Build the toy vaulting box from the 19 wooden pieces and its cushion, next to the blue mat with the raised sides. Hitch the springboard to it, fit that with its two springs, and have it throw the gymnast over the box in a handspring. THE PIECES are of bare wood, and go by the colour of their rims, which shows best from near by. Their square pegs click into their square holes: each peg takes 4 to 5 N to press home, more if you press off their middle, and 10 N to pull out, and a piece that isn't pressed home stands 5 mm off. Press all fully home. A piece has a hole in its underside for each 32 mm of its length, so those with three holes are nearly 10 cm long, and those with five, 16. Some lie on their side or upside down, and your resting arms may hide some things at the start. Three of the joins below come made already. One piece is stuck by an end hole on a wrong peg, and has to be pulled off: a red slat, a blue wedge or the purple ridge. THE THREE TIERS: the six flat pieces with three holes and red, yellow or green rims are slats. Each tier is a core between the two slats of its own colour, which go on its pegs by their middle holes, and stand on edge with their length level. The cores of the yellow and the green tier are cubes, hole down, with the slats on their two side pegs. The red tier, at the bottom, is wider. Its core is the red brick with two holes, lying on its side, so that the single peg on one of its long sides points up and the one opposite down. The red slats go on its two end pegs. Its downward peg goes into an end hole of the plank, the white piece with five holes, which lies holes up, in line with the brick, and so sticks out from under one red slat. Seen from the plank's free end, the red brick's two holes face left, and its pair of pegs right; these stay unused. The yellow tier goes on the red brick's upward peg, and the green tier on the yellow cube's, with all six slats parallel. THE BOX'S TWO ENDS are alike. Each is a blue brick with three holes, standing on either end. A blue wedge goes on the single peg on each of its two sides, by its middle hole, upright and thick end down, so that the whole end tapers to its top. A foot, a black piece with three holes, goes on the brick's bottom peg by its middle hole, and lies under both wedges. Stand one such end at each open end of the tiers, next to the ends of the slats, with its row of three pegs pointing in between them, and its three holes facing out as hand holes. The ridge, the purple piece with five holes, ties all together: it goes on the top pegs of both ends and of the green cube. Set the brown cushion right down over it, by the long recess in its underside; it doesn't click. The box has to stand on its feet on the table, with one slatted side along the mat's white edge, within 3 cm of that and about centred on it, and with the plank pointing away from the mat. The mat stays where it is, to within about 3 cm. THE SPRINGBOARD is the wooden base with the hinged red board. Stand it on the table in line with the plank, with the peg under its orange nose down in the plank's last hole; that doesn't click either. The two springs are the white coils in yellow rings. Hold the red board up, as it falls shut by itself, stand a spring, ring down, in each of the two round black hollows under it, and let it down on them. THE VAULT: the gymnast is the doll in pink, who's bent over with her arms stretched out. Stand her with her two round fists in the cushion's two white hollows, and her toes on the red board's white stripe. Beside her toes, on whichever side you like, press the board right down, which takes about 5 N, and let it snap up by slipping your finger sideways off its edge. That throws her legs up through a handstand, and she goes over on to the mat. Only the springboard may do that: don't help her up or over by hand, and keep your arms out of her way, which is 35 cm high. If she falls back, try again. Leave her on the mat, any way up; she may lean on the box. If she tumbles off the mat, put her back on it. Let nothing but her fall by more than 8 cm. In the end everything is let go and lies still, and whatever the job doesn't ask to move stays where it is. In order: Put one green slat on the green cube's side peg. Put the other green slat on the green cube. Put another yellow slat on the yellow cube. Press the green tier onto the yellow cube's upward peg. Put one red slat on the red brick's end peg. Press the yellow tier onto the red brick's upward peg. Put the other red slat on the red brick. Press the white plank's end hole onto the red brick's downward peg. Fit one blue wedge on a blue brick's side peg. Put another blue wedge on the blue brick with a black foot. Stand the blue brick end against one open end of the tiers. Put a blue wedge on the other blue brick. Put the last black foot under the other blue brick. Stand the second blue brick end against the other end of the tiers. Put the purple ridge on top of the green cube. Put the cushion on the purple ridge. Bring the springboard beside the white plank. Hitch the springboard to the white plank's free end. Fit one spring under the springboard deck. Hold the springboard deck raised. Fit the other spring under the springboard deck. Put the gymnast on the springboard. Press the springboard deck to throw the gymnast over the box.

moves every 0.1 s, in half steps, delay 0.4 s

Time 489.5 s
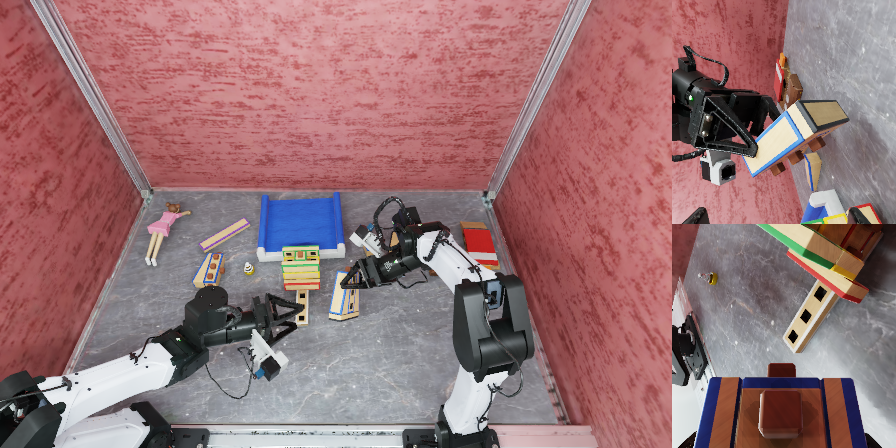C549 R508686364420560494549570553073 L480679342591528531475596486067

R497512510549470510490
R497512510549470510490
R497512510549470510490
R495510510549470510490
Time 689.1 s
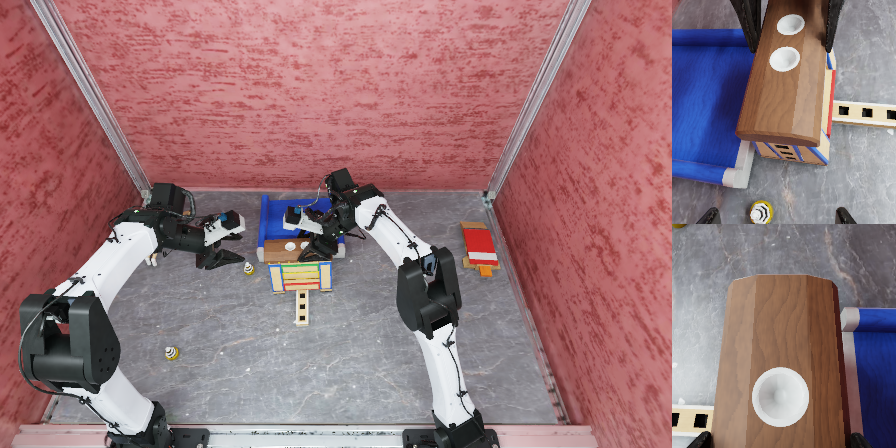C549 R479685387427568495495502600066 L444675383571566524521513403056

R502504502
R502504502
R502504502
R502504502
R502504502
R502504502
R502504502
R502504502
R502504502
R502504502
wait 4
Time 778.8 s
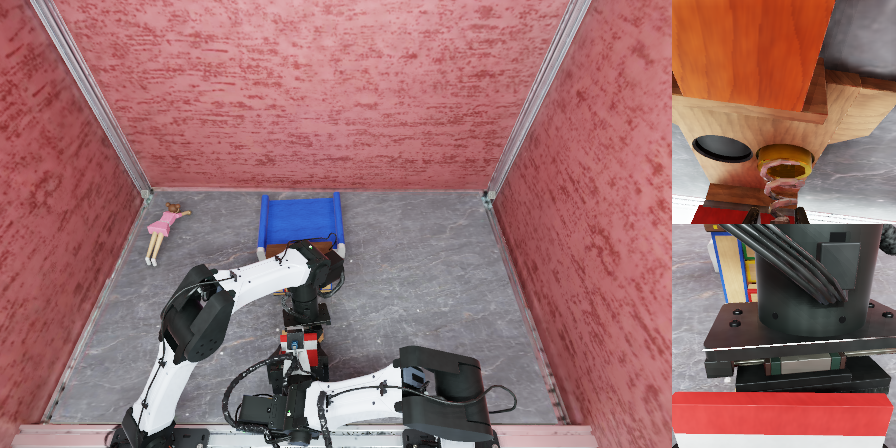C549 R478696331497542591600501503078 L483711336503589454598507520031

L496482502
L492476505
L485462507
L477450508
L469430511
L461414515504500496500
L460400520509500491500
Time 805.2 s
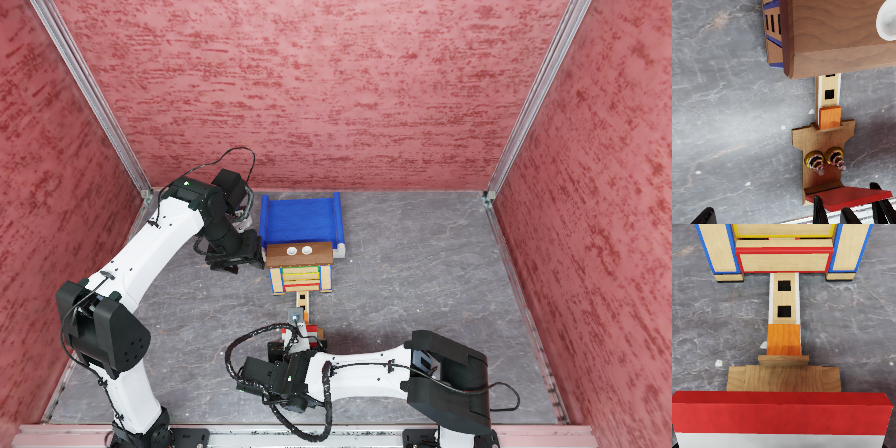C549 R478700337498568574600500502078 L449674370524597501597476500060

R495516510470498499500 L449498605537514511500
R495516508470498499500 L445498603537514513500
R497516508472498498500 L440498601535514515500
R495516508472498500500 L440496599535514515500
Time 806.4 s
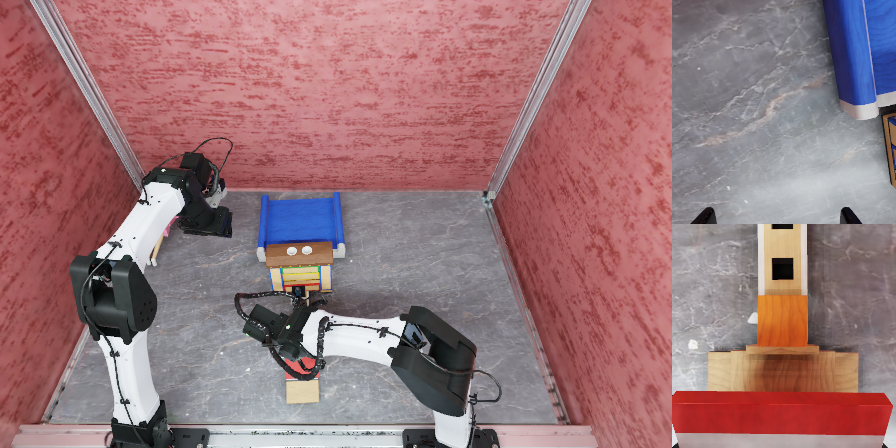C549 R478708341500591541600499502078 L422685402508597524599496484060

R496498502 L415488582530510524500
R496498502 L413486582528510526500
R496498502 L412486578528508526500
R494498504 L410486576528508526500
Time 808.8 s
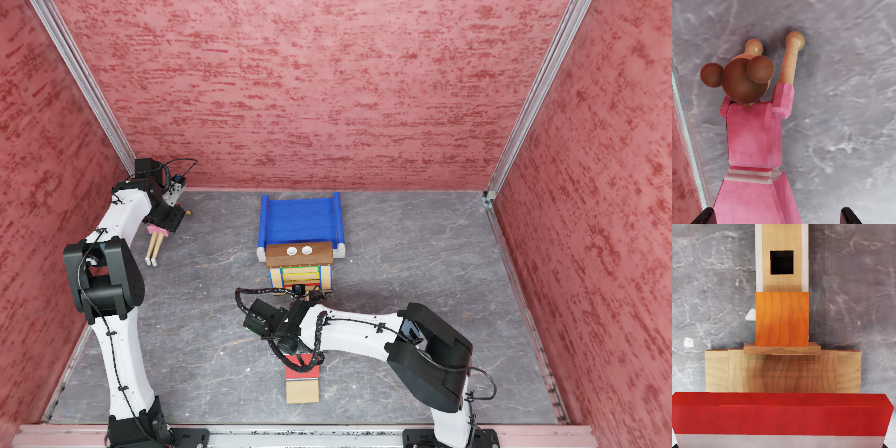C549 R478709341500593538600499502078 L379699424480590539592531476060

R496498502 L486482525514500505500
R496498502 L488484521512500505500
R496498502 L490484519510500505500
R496500502 L490484519510500505500
R496500502 L490484519510500503500
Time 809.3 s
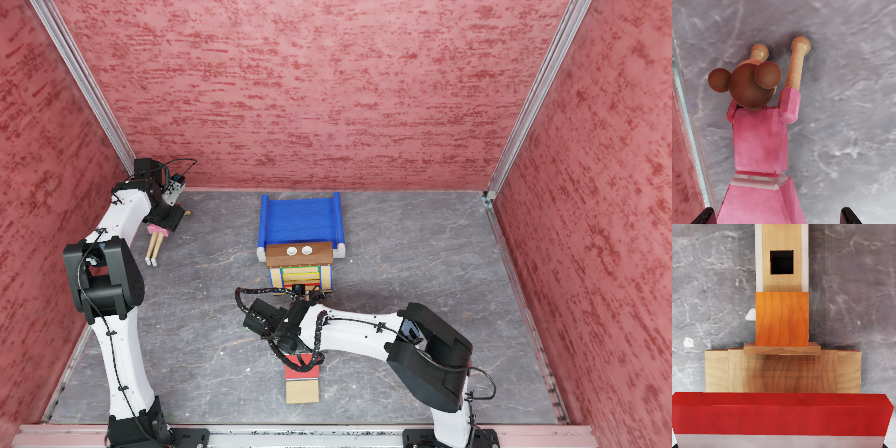C549 R478709341500593538600499502078 L378699425479589541591533476060

R496498502 L492484519510500503500
R496500502 L492484519510500503500
R496498502 L492484519510500503500
R496500502 L492484519510500503500
R496500502 L492484519512500503500
R496500502 L492486519510500503500
R496498502 L493488515508500503500
R496500502 L495490510506500503500
R496498502 L495490510506500501500
R496500502 L495490510506500501500
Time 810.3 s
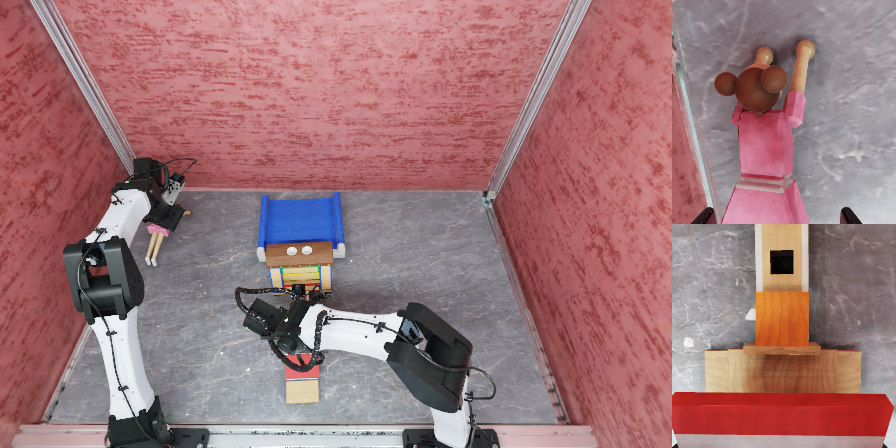C549 R478709341500593537600499502078 L378698427478588543591534477060

R496500502 L495490508506500501500
R496500502 L495490508506500501500
R496500502 L495490508506500501500
R496500502500500502518 L497492508506500501500
R496500502500500502518 L497492508
R497498506502500502511 L497492506
R497494510 L498494504
R497492510 L498496504
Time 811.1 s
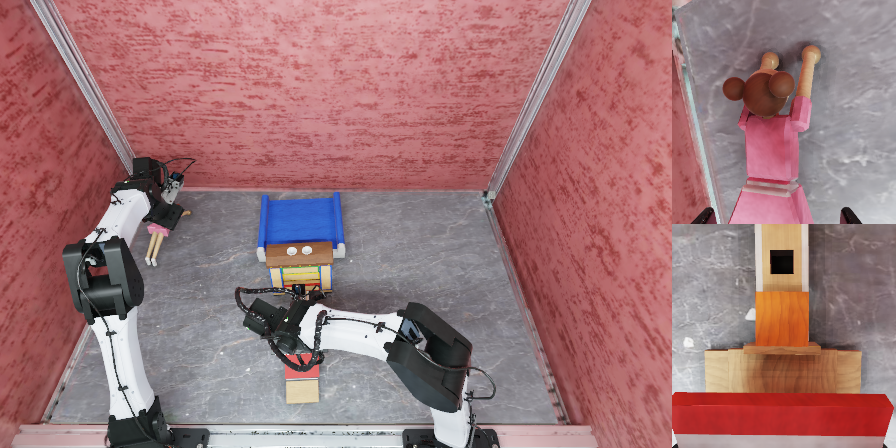C549 R478709340500593536600499502084 L378698427478587543591534477060

R497492512506502501500 L498494504
R497492512506502501500 L495502506
R497492512506504503500 L493510511
R495492512506504503500 L491516513
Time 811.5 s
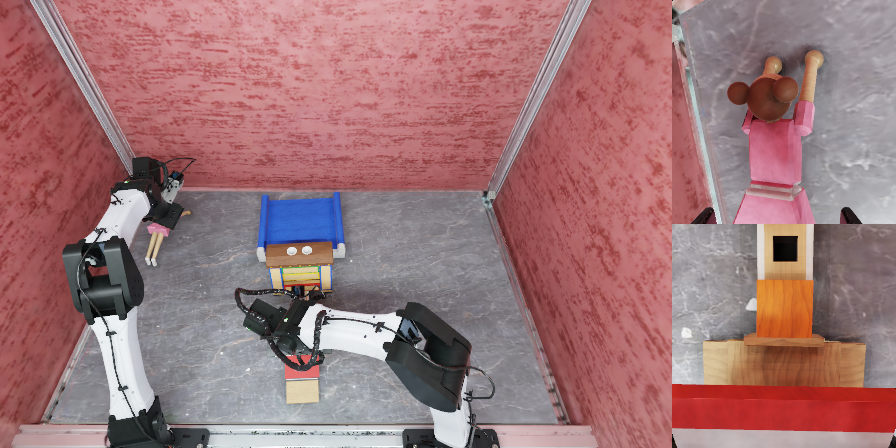C549 R478709340500594534600499504094 L377698427478587544591535477060

R495492514506504503500 L489522515
R497492514506504503500 L489526517
R497492514506504503500 L490524521
R497492514508504503500 L490520525
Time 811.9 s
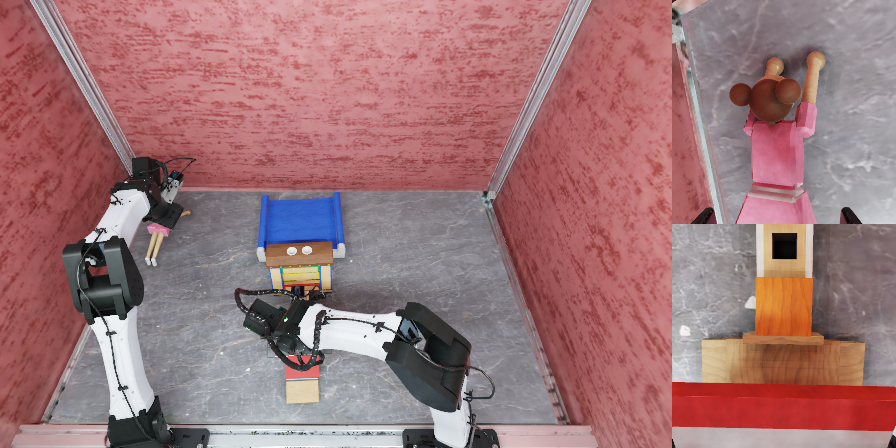C549 R478709339500594534600498504094 L377698428478587544591535478060

R497492514508504503500 L492514527506500501500
R497492514508504503500 L492506527508500501500
R497492514508504503500 L494498523508500501500
R497492514508504501500 L494494523508500501500
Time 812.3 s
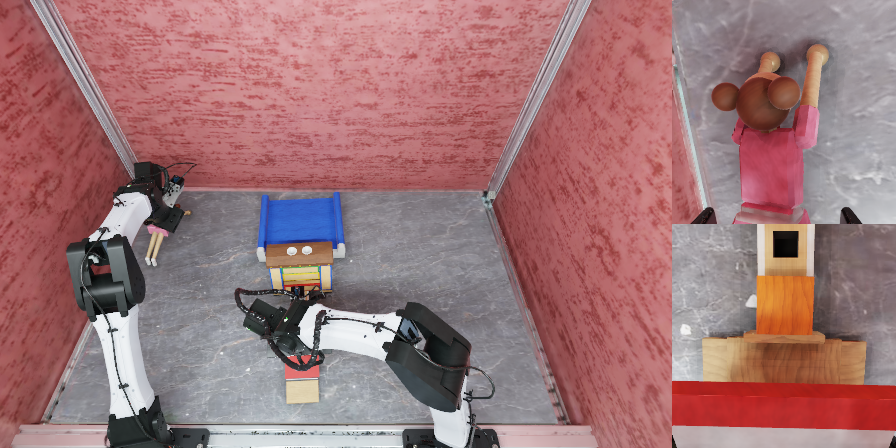C549 R478709339500594534600499504094 L375705429478588542591534477060

R497492514508504501500 L492496523508500501500
R497492514508504501500 L492498523508500501500
R497492514508504501500 L494500519506500501500
R497492514508502501500 L495498516
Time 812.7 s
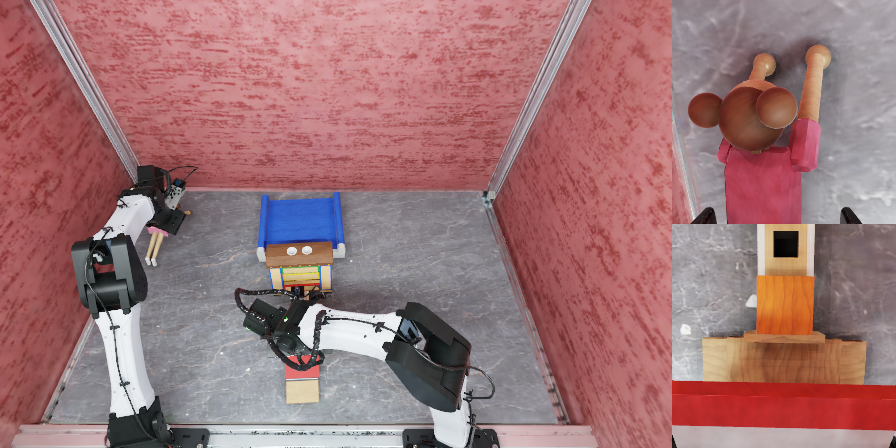C549 R478709339500594534600499504094 L375708431477588542591534477060

R497492514508502501500 L497492516506502499500
R497492514508504501500 L497488514506502501500
R497492514508504503500 L497486514506502501500
R497492514506504501500 L497488512506500499500
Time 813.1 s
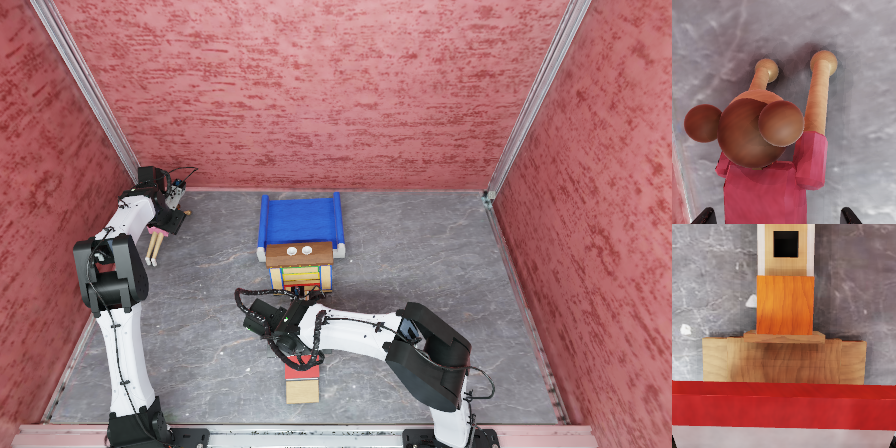C549 R478709339500594534600499504094 L374710432477588543591535478060

R497492514508502501500 L497488512506500499500
R497492514508502501500 L499488512
R497492514506504501500 L499490512
R497492514506504501500 L499490512
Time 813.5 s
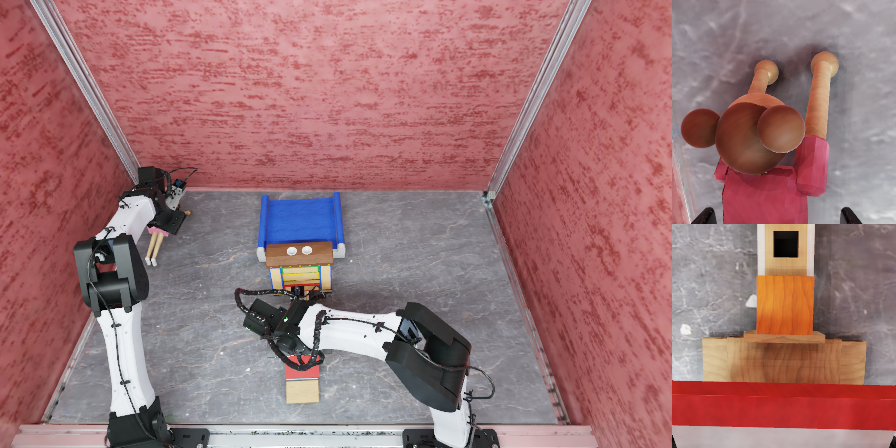C549 R478709339500594534600499504094 L374709432477587543591535477060

R497492514508504501500 L499490510
R499494514506504501500 L499492510
R499494514506502501500 L499490510
R499494514506502501500 L499490510
R499494512506504501500 L499490510
R499494512506504501500 L499490510
R499494512506504501500 L499490510
R499494512506502501500 L499492510
R499494512506502501500 L501494508
R499494512506502501500 L500498504
R499494512506504501500
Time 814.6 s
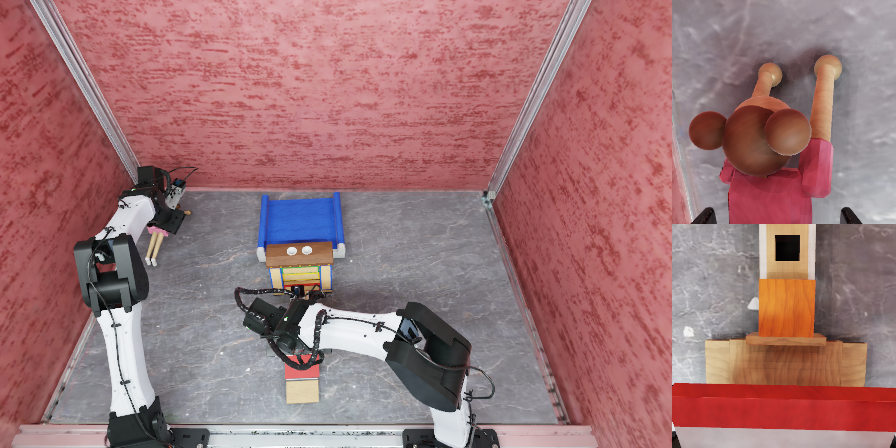C549 R477709340500594534600499504094 L374709433477587544591535478060

R499494512506504501500
R499494512506504501500
R499494512506502501500
R499494512506502501500
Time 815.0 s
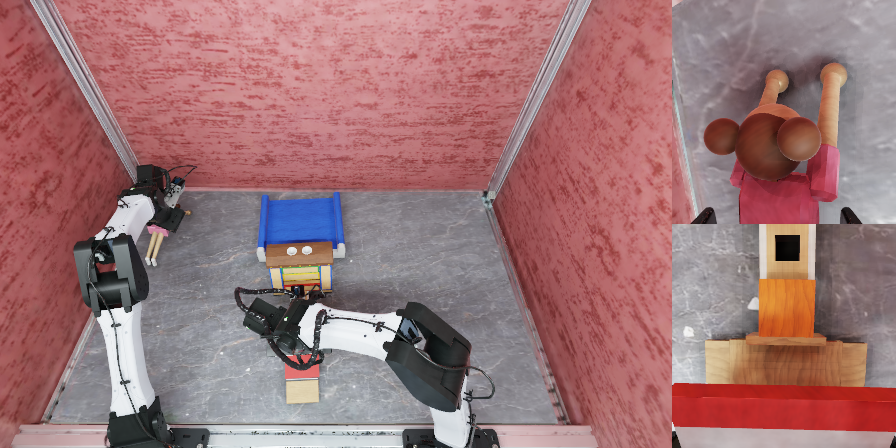C549 R477709340500594534600499504094 L373708434477586545591536478060

R499494512506502501500
R499494512506502501500
R499494512506502501500 L502502500500500500495
R499496510506502501500 L502502498500500500495
R499496508506502501500 L502502498500500500490
R499496508 L502502498498500500490
R499496506 L502504496498500500490
R499496506 L502504496498500500490
R499496506 L502504496498500500490
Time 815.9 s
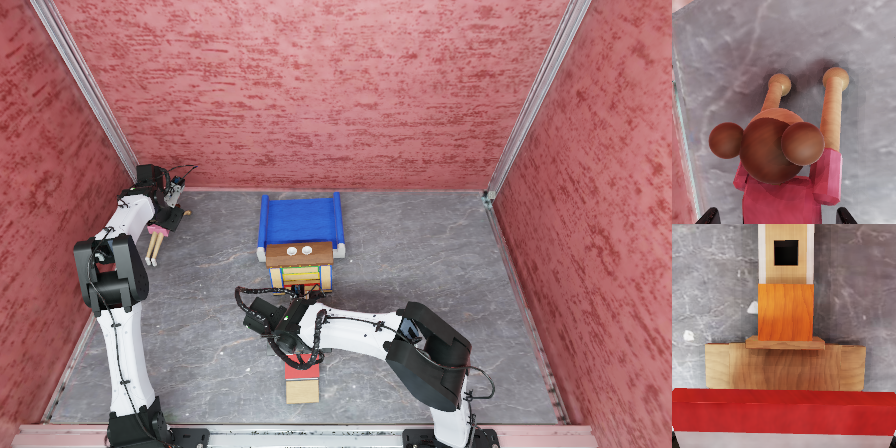C549 R477709340500594535600499503094 L373708434477586546591536479053

R499496506 L502504496498500500490
R499496506 L502504496498500500490
R498496504 L502504496498500500490
R498498504 L502504496498500500495
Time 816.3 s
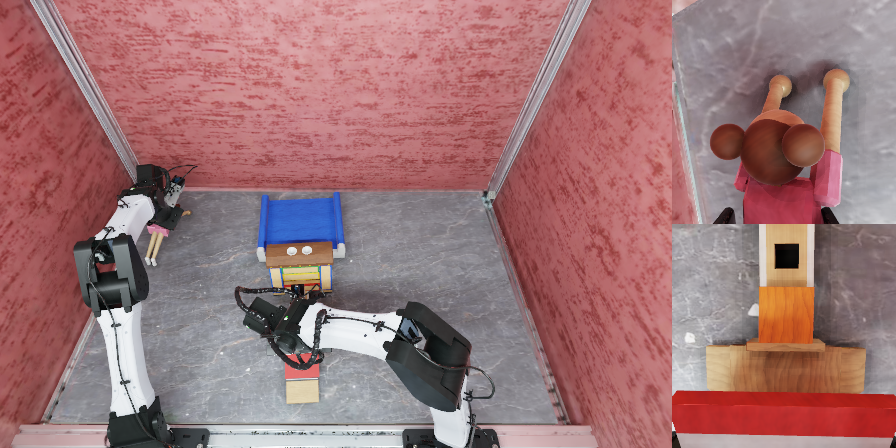C549 R477709340500594535600499503094 L373708434477586546591536479038

L502504496498500500495
L502504496498500500495
L502504496498500498505
L502504496
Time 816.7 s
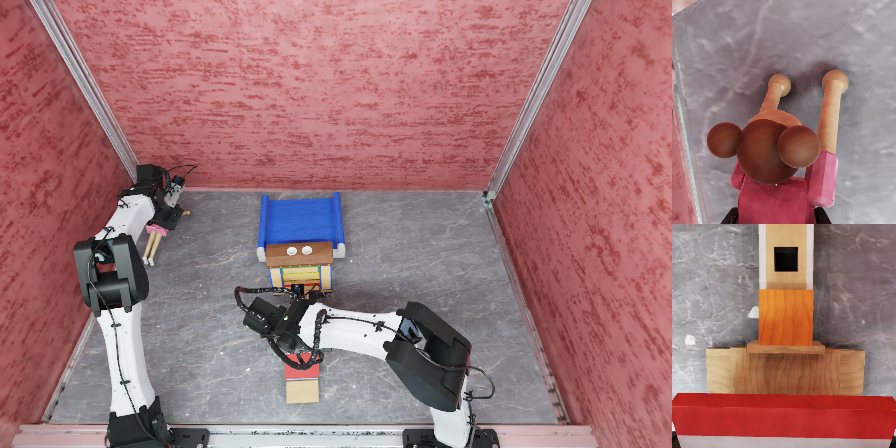C549 R477709341500593536600499503094 L373708434477586546591536479036

L502504496
L502504496
L502504496
L502504496
L502504496
L502504496
L502504496
L502504496
L502504496
L502504498
L502502498
L502502498
L502502498
L502504496
L502502498
L502502498
L502502498
L502504496
L502502498
L502502498
L502502498
L502502498
R502490496 L502490496
R501482494 L502476496
R503468490 L508448495
R505454488 L512422499
R504432482500500500500 L542398496504496500500
R500414482 L574388494506492499500
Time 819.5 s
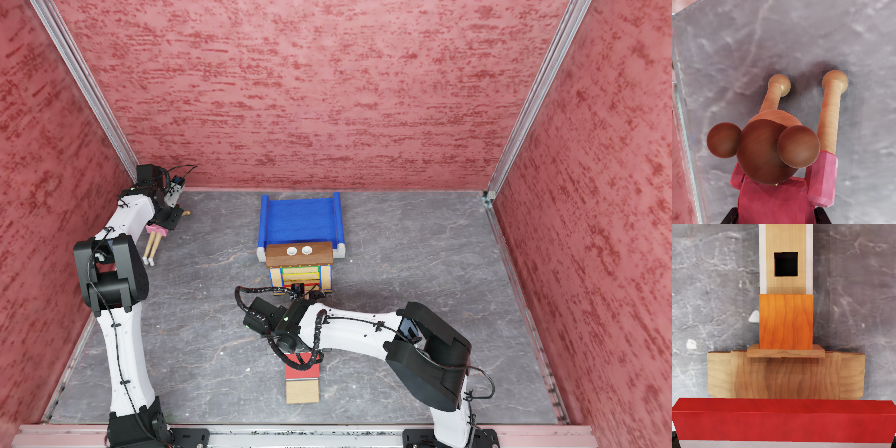C549 R477709341500593537600499502095 L373708434477586545591536478036

R520410496498500502500 L593404480506490501500
R545418510 L596406476508488503500
R564430517494498497500 L582400475512486505500
R575448528492496497500 L566398472516482505500
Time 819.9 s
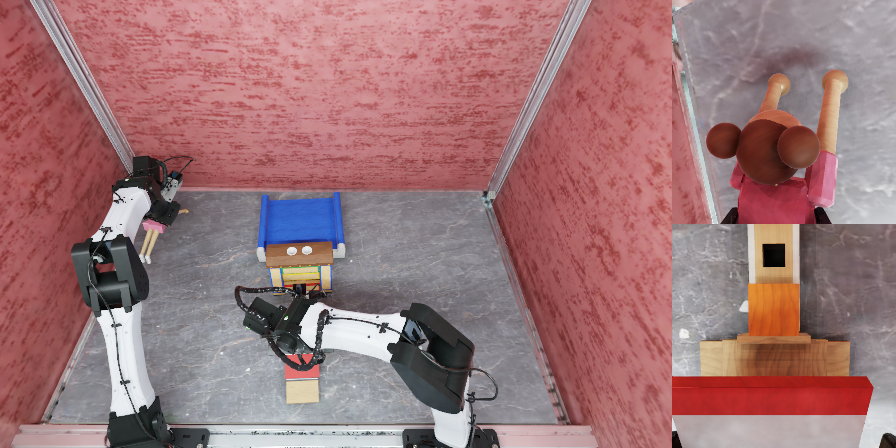C549 R478704339501593536600498502095 L377701431479589540592532478036

R575466530490492497500 L555406467519480506500
R575480528488488497500 L557414463517480507500
R576494526488486497500 L559418463519480506500
R572500524488484497500 L565420464521482506500
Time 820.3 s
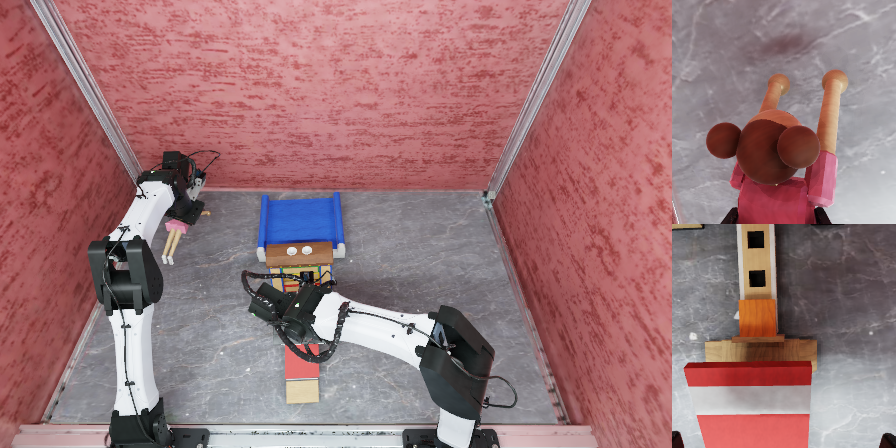C549 R486694343502593536600498499095 L396696426479591535593530477036

R568498526488484501500 L565424460519482506500
R563496531490484503500 L561422461521482506500
R559494535493482507500 L559424461523482508500
R557494535495482506500 L557426457523482508500
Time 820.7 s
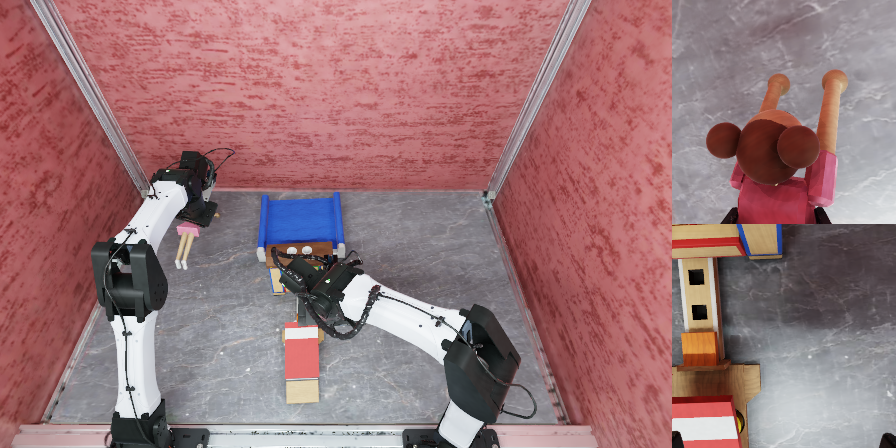C549 R500692350505594533600496499095 L407693418476591533594531483036

R557494535497482508500 L559426459523482508500
R555494533497480508500 L559426461525482508500
R555494533499480510500 L557430459525480508500
R530492524501482510500 L530436471523484506500
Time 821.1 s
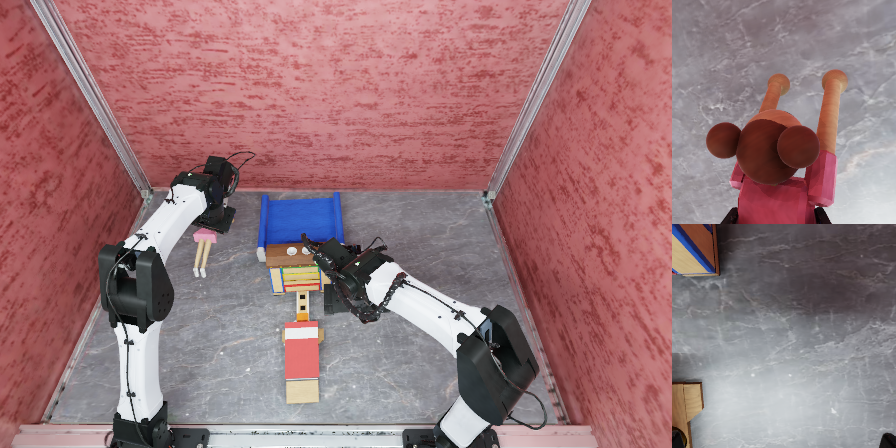C549 R513693356505595529600494500095 L420689410473591532594533487036

R530492522501482510500 L528436472525484506500
R538490525503482510500 L533434467525484506500
R551490530503482510500 L545430462527484508500
R553490528505484508500 L561426457529486508500
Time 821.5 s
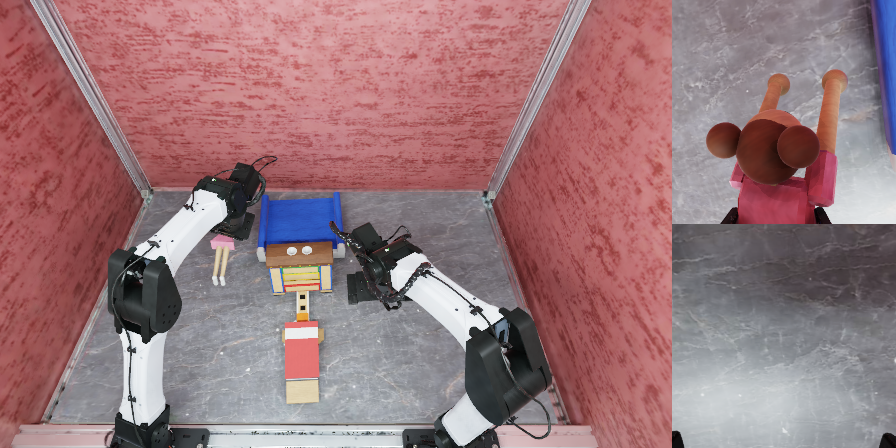C549 R526693362504596528600495502095 L433686403470589534593535492036

R536488523505482508500 L565424456531488505500
R526490518505482510500 L559420459533486505500
R515488515505484510500 L553414463536486503500
R509488513507486509500 L553412465538486503500
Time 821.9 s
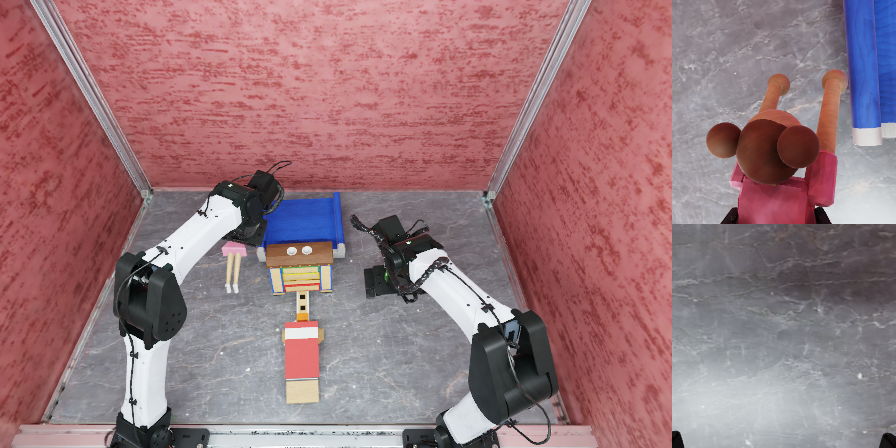C549 R536693366503596528600495504095 L441685397466587535593538497036

R501488510507488507500 L553416465536486503500
R495488506505488508500 L553418463536488503500
R491488507505490508500 L551426462536488503500
R488488505505492510500 L547442460535490505500
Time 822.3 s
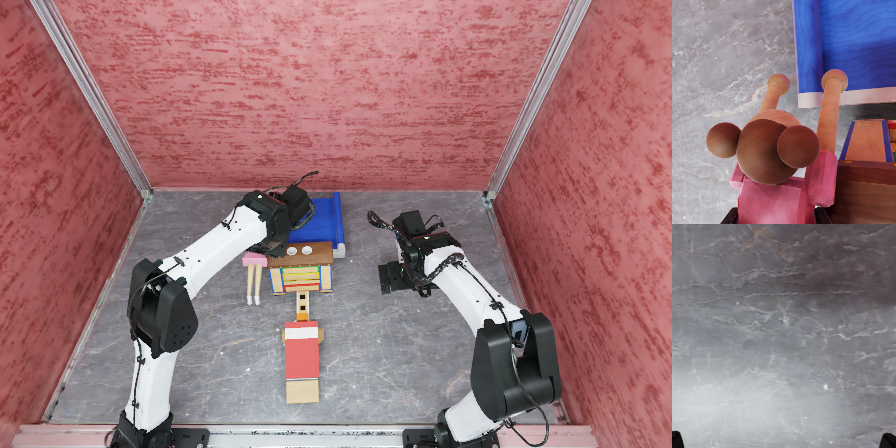C549 R542693368502596528600496507095 L454681388463584540592539501036

R488488505505494510500 L548456456533490505500
R488488505505494510500 L547464460532492503500
R488488505505494508500 L539468467532492503500
R488488505505494508500 L530470475530494503500
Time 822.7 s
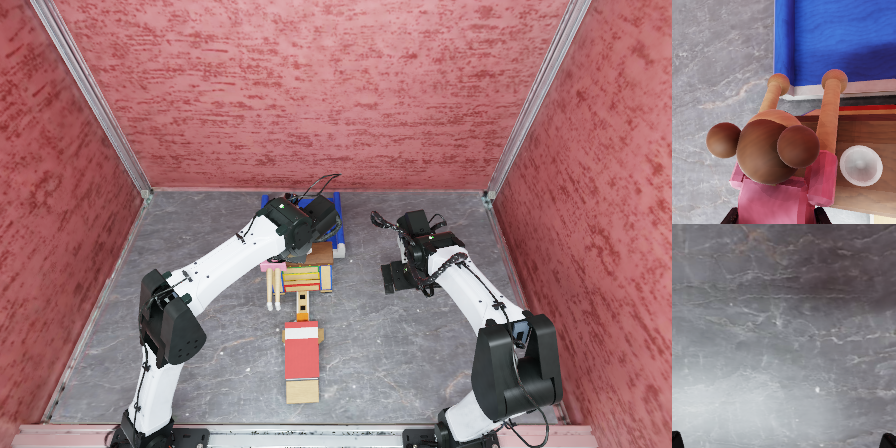C549 R542693368502596528599495509095 L466673380465579550593536508036

R488488505505494508500 L517478487528494504500
R488488505505494508500 L510486495526494502500
R488488505505494508500 L504492502522494504500
R490490505505494508500 L504494502520496504500
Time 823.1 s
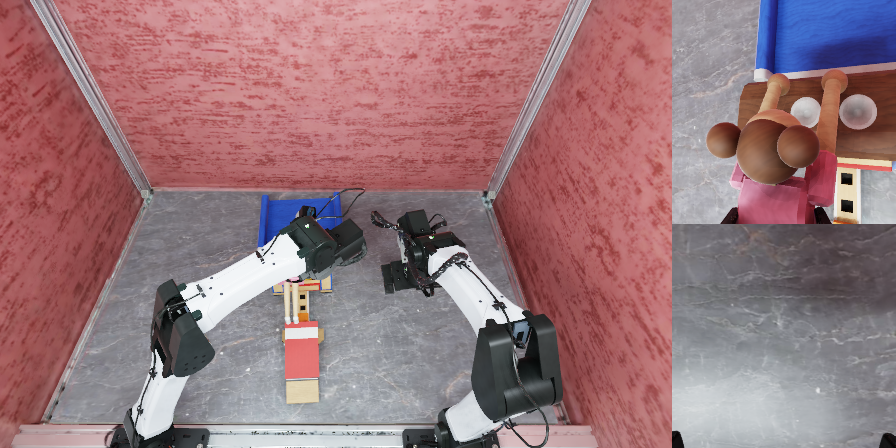C549 R542693368501596528599496509095 L475672371465575556593535511036

R492492503503496506500 L506488505520498502500
R496496502 L506490503518500504500
L503492506518500504500
L499492508518500504500
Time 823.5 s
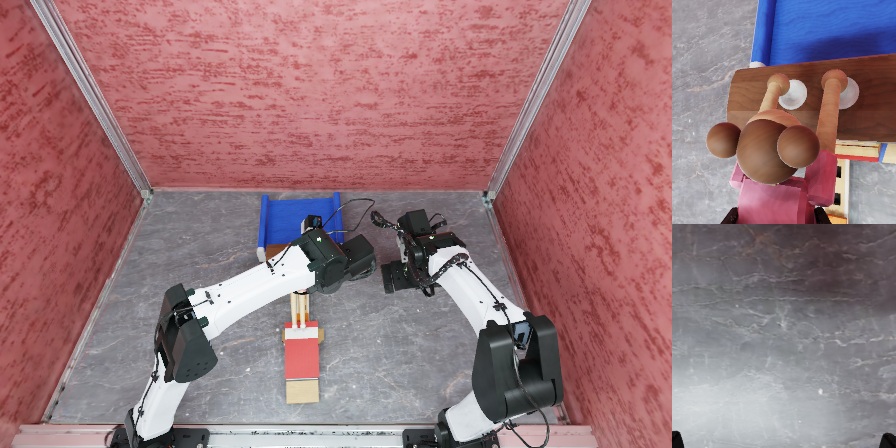C549 R541692368499596530599498511095 L477674369464573558593534515036

L497494510516500505500
L499484510516500503500
L499476512518502500500
L499472512518502500500
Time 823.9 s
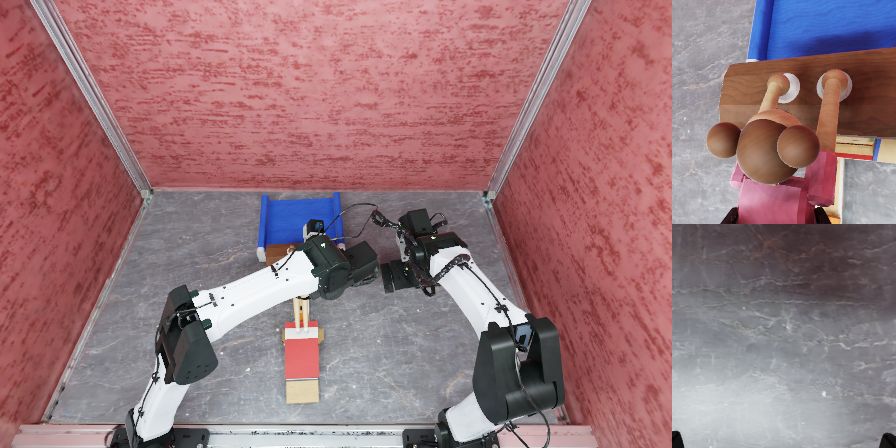C549 R541692368498595530599499512095 L478677368463572559592535516036

L497470510516502503500
L499466508514502501500
L499466506514502501500
L499466506514502501500
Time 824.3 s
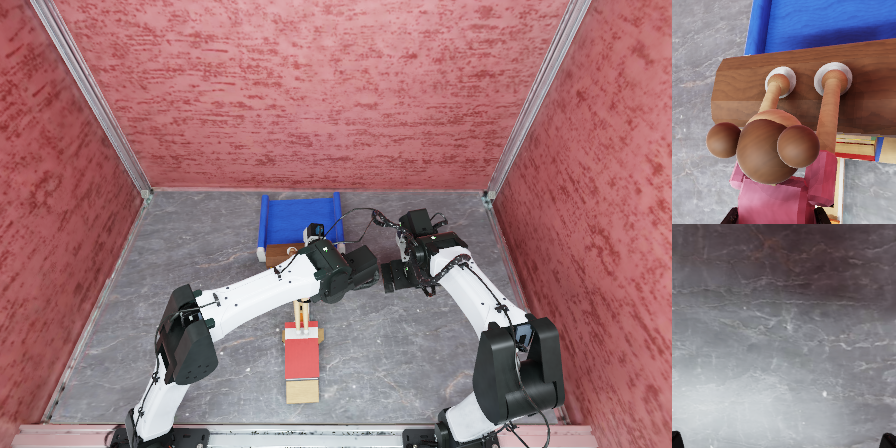C549 R541692368497595530599499512095 L478679368462571560592535517036

L499466506514502501500
L499466506514502501500
L499466506514502501500
L497468506514502501500
L497470506512500499500
L495474506508500499500
L494480504
L494482503
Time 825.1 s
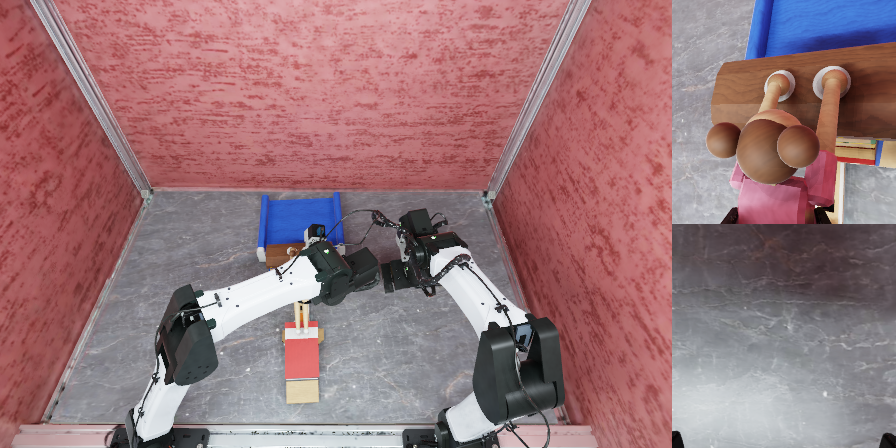C549 R541692368497595530599499512095 L479678368462569562592535517036

L494482503
L494482503
L496482502
L494482503
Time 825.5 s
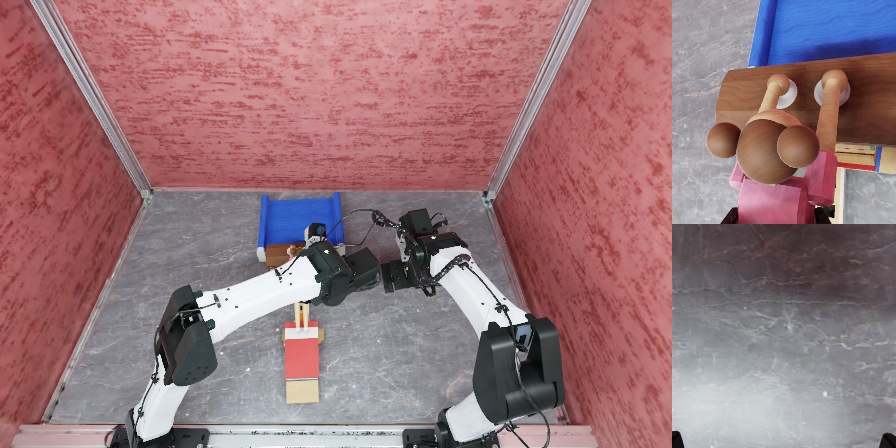C549 R541692368497595530599499512095 L478677369462568563592535517036

L496484502
L496484502
L496486502
L496486502
L496486502
L496486502
L496490502
L496494500
L498502500
L498510500
L498516500
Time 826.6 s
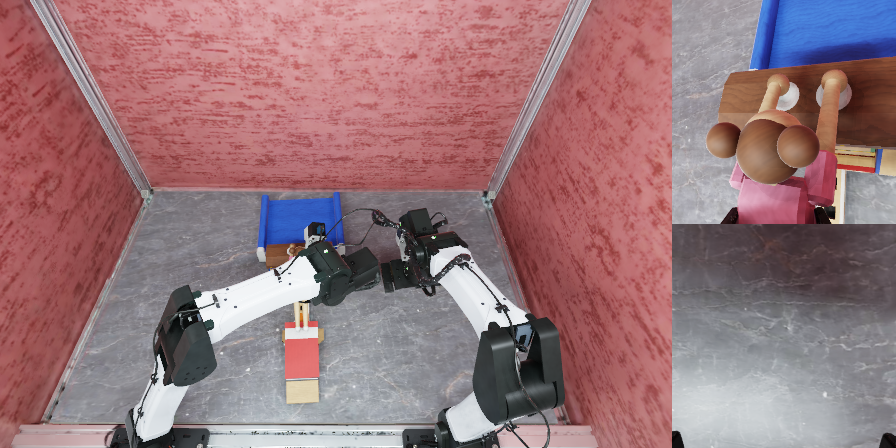C549 R541692368497595530599499512095 L478677369462567564592535518036

L498518500
L498516500
L498514502
L500514502502502498500
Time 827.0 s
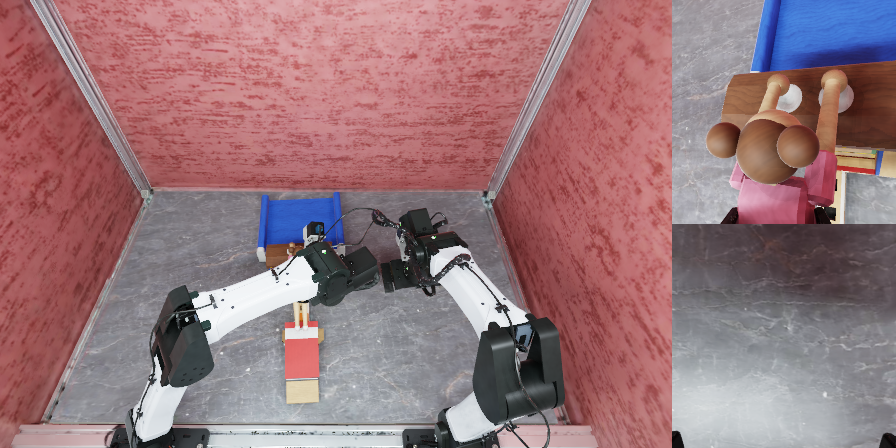C549 R541692368497595530599499512095 L478677369463567564592534518036

L500514502
L500512500
L502510502
L502508502
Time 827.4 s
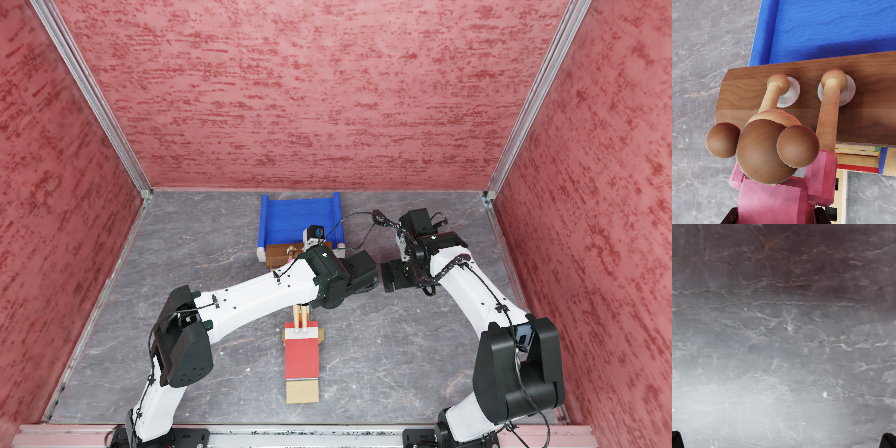C549 R541692368497595530599499512095 L478679369463567564592534518036

L500508502
L500506500
L498504500
hold
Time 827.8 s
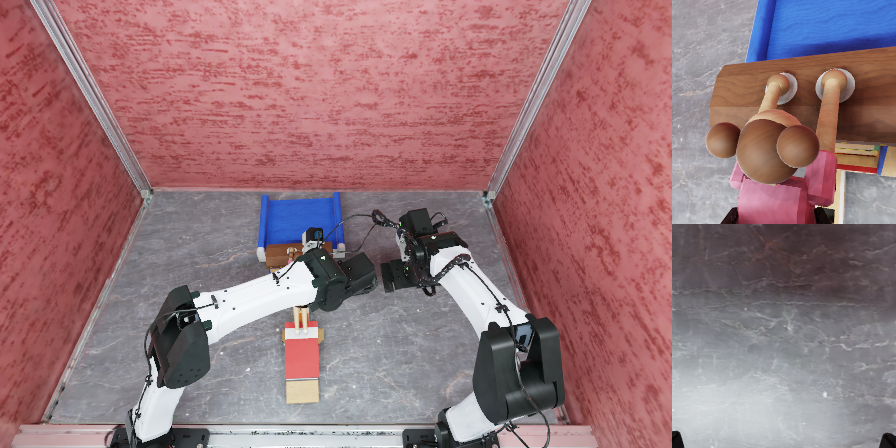C549 R541692368497595530599499512095 L478681369463567565593533518036

hold
hold
hold
L500502500498502500526
